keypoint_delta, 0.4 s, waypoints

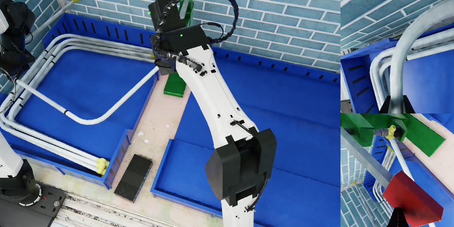R -25 530 517, -17 76 63, 23 65 -73, 0. L -503 623 522, -45 89 -9, 52 34 78, 13. Camera 800, -1 85 52, 100 1 0

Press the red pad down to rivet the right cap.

R506500481501484515501487517 L500500500493496490507505510
